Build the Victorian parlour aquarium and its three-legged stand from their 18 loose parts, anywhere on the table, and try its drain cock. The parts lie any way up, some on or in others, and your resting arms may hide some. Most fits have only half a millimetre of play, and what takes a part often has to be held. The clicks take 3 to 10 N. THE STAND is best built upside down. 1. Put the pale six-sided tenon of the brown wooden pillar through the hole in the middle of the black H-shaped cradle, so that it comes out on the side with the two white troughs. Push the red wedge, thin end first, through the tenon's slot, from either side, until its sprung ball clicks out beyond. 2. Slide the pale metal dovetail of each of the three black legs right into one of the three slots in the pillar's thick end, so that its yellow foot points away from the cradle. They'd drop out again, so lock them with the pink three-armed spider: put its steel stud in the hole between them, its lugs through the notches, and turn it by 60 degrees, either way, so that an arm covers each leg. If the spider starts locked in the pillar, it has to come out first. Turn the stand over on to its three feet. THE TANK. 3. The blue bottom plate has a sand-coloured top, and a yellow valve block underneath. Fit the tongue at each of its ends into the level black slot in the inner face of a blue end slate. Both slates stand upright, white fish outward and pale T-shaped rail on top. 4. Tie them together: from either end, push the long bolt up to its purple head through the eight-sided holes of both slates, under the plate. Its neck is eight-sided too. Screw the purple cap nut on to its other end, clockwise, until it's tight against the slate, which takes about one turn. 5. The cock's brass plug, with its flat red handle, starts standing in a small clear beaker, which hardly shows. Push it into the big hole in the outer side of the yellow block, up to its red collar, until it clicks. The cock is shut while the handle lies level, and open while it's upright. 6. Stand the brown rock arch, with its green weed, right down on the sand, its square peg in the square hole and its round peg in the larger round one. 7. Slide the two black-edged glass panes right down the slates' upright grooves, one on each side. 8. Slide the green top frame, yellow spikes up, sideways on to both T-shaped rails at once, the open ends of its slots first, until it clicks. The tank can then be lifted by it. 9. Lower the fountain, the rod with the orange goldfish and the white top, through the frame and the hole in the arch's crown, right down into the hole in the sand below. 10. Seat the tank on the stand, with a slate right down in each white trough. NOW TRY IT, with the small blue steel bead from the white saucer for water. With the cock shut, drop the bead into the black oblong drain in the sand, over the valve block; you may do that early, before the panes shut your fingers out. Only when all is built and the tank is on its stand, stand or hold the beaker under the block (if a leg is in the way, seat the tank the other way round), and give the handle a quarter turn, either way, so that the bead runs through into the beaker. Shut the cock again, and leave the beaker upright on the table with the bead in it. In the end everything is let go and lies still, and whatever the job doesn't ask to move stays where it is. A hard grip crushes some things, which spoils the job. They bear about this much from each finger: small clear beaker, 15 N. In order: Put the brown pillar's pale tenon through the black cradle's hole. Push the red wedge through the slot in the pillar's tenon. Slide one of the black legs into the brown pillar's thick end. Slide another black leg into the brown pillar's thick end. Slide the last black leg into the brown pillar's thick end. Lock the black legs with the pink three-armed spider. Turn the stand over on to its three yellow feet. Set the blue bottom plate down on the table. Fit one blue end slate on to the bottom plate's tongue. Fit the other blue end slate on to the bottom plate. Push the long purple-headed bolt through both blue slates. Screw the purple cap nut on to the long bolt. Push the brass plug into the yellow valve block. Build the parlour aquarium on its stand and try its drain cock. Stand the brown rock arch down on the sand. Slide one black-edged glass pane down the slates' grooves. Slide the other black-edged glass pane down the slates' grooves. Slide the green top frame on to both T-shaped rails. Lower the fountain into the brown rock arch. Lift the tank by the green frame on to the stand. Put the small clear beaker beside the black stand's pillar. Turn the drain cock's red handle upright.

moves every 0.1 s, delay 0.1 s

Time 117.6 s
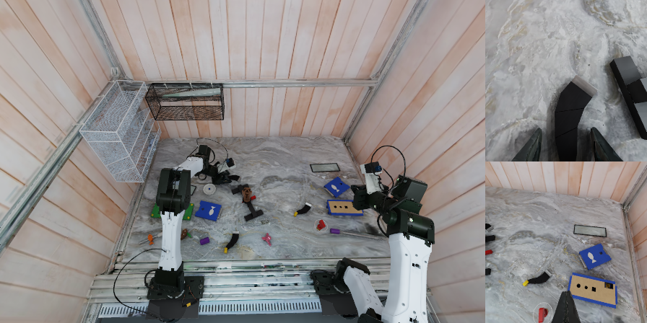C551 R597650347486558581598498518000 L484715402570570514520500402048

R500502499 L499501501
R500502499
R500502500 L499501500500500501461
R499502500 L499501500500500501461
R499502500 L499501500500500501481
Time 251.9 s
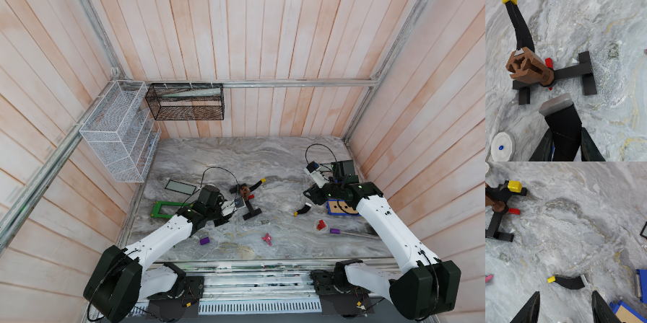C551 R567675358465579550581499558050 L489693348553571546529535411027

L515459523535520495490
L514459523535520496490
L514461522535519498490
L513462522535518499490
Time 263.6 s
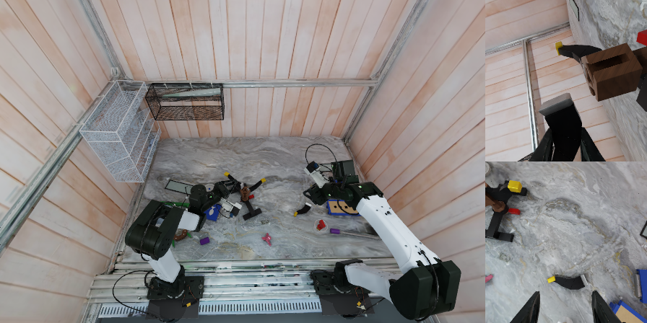C551 R567675358465579550581499558050 L493682374574509567474595516027

hold
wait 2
L501500504503499504490
L503502506507497509490
L502506506506497509490
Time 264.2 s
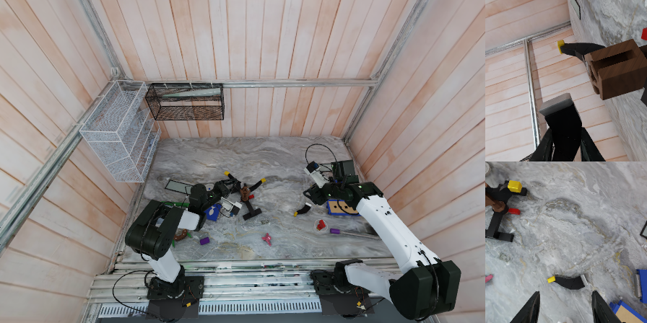C551 R567675358465579550581499558050 L493681375573508567472594519027

L502512503503498507490
L500517501499499505490
L500520501498499503490
L501522500497500503490
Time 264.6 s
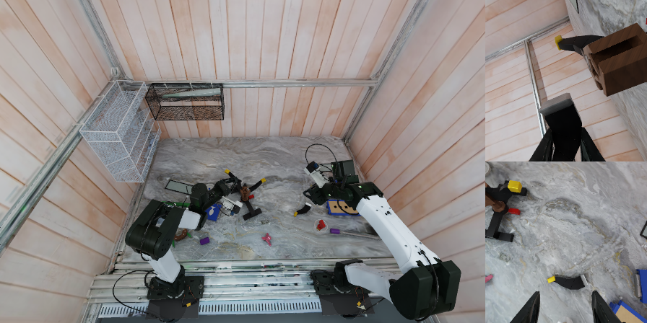C551 R567675358465579550581499558050 L493681376572508569468592524026

L501522500497500502490
L501518499
L500514498
L500513498
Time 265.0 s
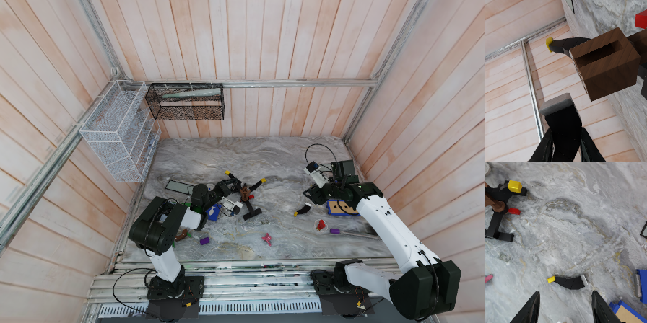C551 R567675358465579550581499558050 L493683376572509569467591523026

L500513498
L500514497497500502490
L500514497497500502490
L500514497497500502490
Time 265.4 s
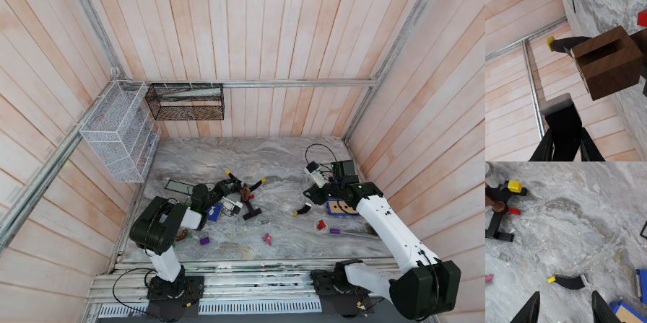C551 R567675358465579550581499558050 L493683376572508569467591524026

L500514497497500501490
L500514497496500501490
L500515497496500501490
L500516497496500502490
L500516497496500502490
L500516497496500502490
L500516497496500502490
L500516497496500502490
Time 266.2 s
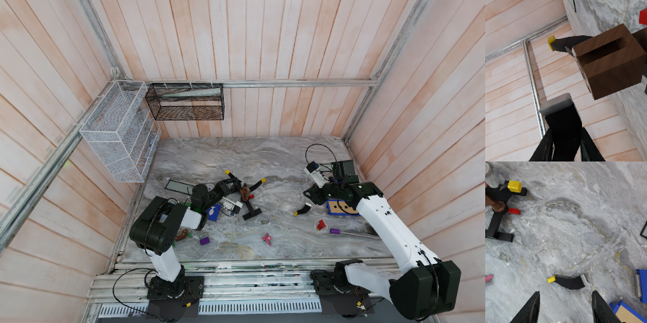C551 R567675358465579550581499558050 L493683376572508569467591524026

L500515497496500501490
L500511497497500501490
L500506498
hold
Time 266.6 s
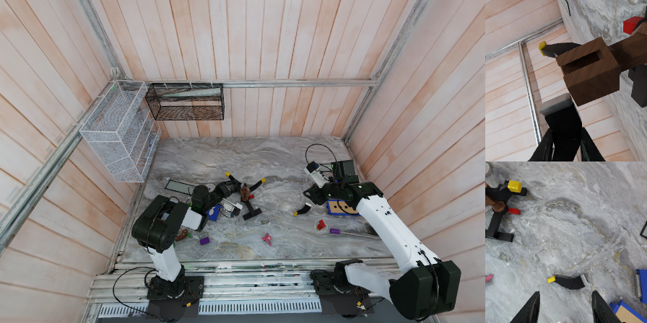C551 R567675358465579550581499558050 L493686376571511569466591522026

hold
L501502499
L501502498500502500490
L501502498
L501502498
L501501498
L501501498
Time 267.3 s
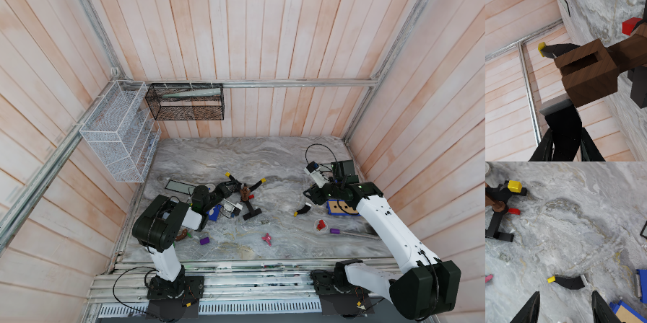C551 R567675358465579550581499558050 L494686376572510569466591522026

hold
hold
hold
hold
hold
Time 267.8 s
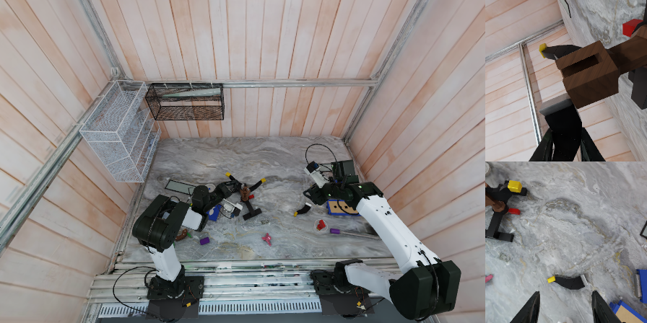C551 R567675358465579550581499558050 L494686375572510568466591522026

hold
hold
hold
hold
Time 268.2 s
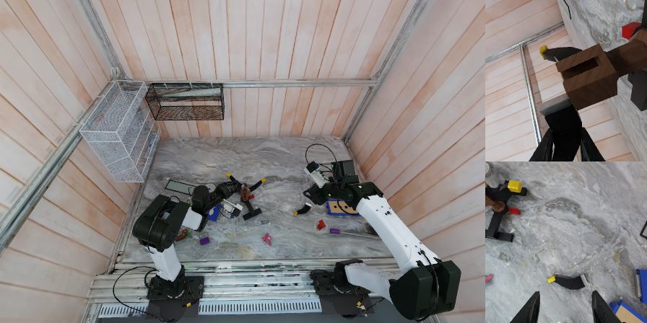C551 R567675358465579550581499558050 L494687375573510567466591523026

hold
L499500501501501500490
L499501501502502500490
hold
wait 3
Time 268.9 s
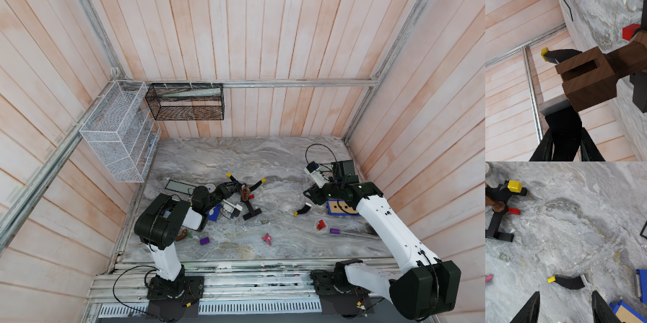C551 R567675358465579550581499558050 L495687375574509566467591525026

hold
hold
hold
hold
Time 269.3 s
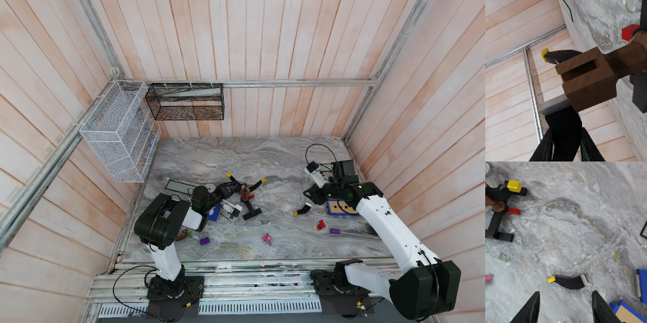C551 R567675358465579550581499558050 L494687375575509566467591525026

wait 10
L499500501498499500490
L498500502497498501490
L498500502497498501490
L498500500
L498500499
L498500499
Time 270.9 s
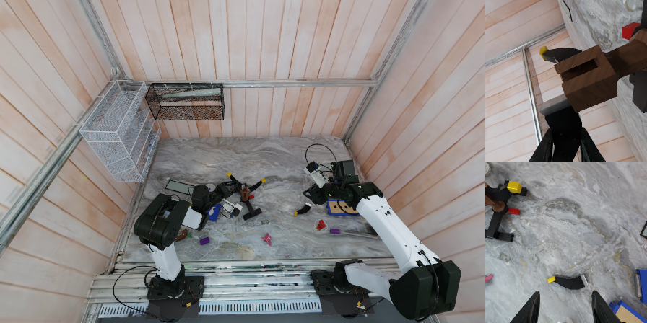C551 R567675358465579550581499558050 L494687375575510566467591524026

L498500499
L498500499
L498500499
L498500500
hold
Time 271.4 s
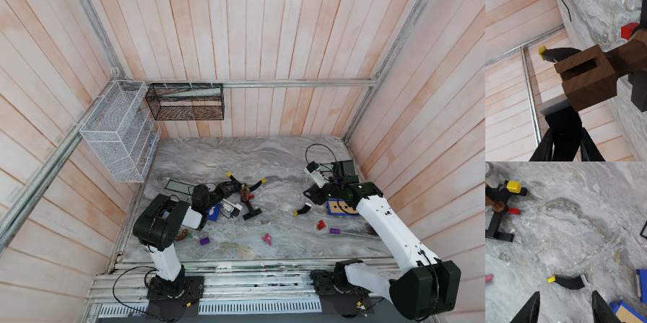C551 R567675358465579550581499558050 L494687376574511567466591523026

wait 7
L500501499
L499503499501501499490
L499504499
L499506499
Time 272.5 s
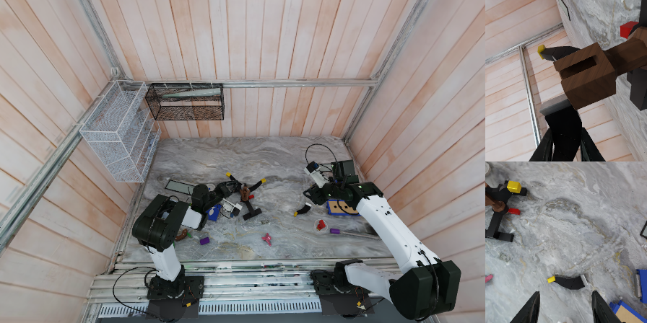C551 R567675358465579550581499558050 L493687376573512567465591522026

L501507498502502499490
L501508498502502499490
L501508498
L501508498
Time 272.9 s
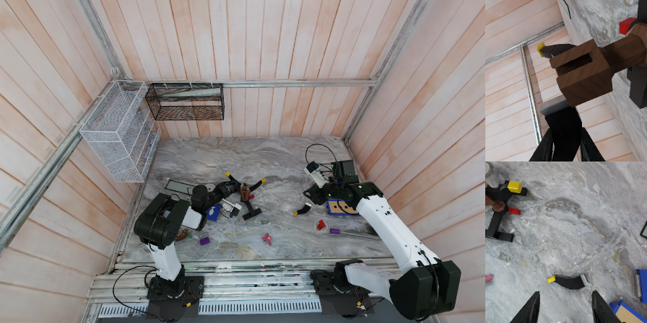C551 R567675358465579550581499558050 L493687376573509567466591524026

L501508498
L501508498
L501508498
L501508498
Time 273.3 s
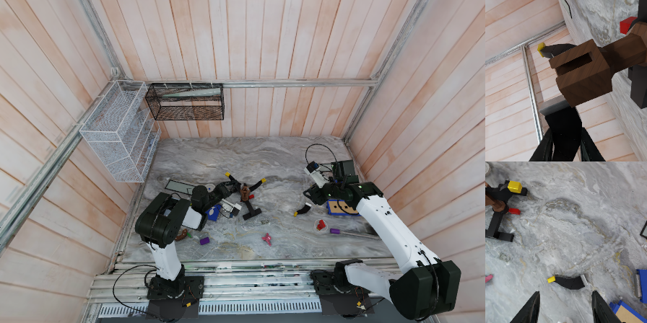C551 R567675358465579550581499558050 L493687376574508567467591526026

L501508498
L501502499
L501497500
L501496500
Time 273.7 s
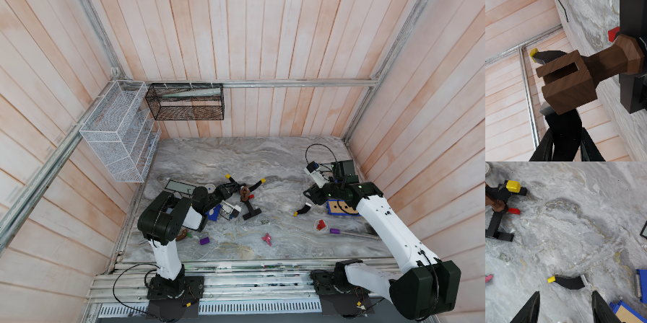C551 R567675358465579550581499558050 L493690376574511566466591523026

L501495500
L501496500
L501495500
L501495500
L501495500
L501495500
L501495500
L501499500501500499508
L501503500
L500506500
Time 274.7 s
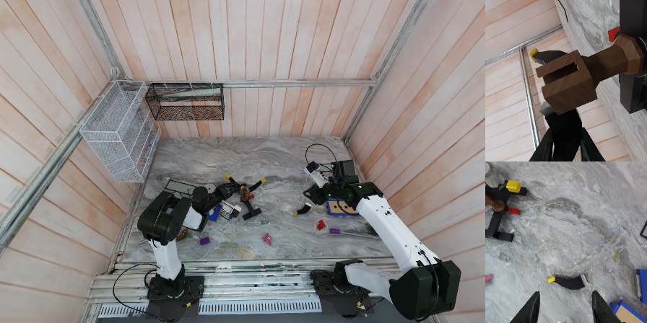C551 R567675358465579550581499558050 L493690376574511566466591523027

L500508500
L500504500
L501502500503500499500
L500502500503500499500
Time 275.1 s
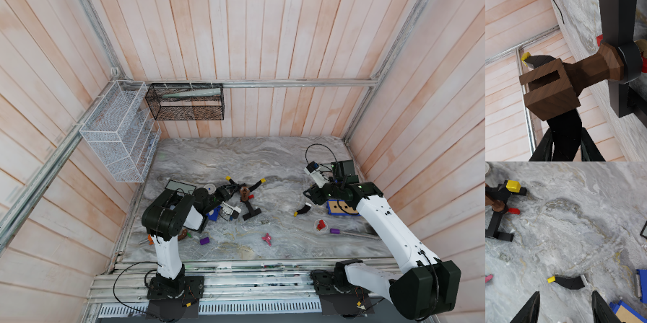C551 R567675358465579550581499558050 L493694376574512566466591522027

L500503500
L500503499
L500503499
L500503499
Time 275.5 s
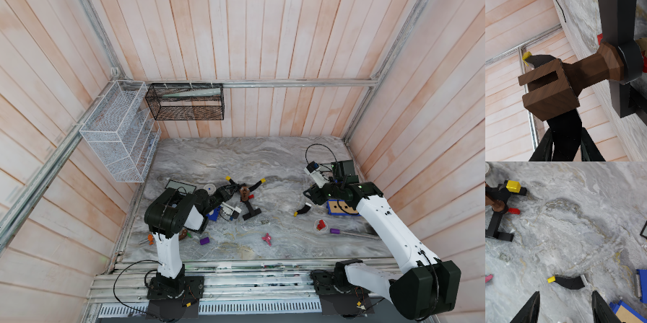C551 R567675358465579550581499558050 L493694376574509567467591524027

L500503500
L500503500
L500503500
L501503500
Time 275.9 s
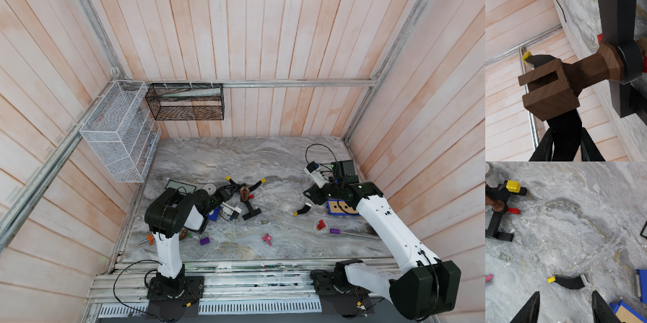C551 R567675358465579550581499558050 L493694376574509567467591525027

L500503500
L500503500
L500503500
L500503500
L500503500
L500503500
L500500500500500500526
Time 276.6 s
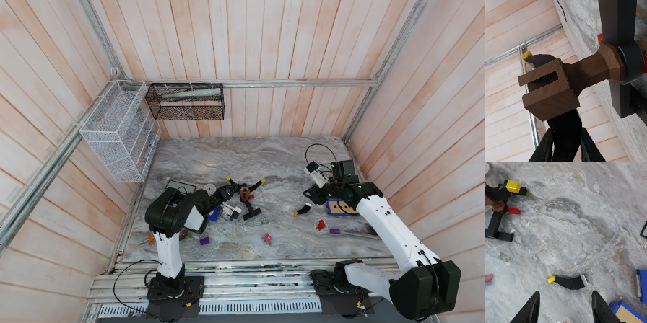C551 R567675358465579550581499558050 L493694376574508567467591525027

L500497500500500500526
L500496500500500500515
L500495500
L500495500
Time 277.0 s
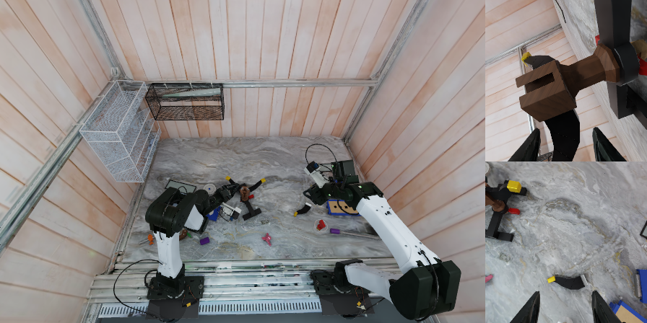C551 R567675358465579550581499558050 L493695376574509567467591524052

L500494500
L500493500
L500493500
L500493500
L500493500
L500493500
L500493500
L500492500
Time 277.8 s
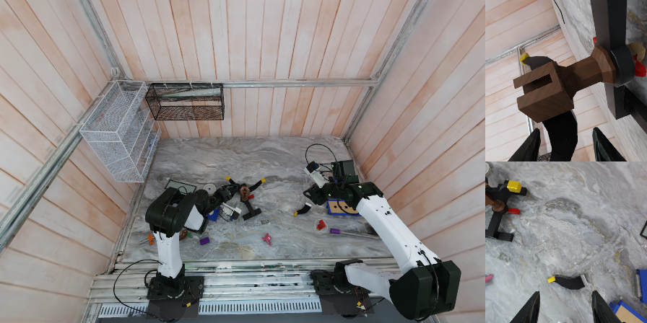C551 R567675358465579550581499558050 L493695375574510567467591523052

L500494500
L500497500
hold
hold
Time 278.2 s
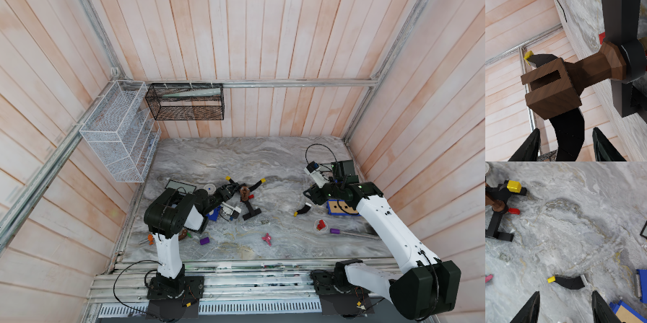C551 R567675358465579550581499558050 L493693376574509567467591525052

R500503499497504500500 L496499496
R500506498493509501500 L491499492
R500509497491513501500 L486495488
R500511497489515501500 L484490485
R500511498488516500500 L484485483498501498500
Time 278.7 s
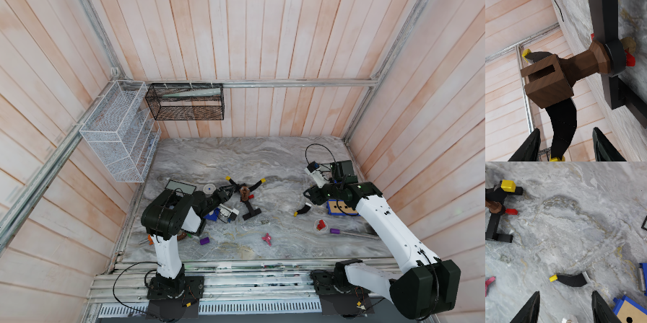C551 R567677358468582548586504551050 L489693373572510568466591522052

R501511499488517500500 L484485482494501496500
R501509499489518500500 L487489486486499493500
R502509499490519499500 L491496490479497490500
R502510498490519499500 L494503492473496489500
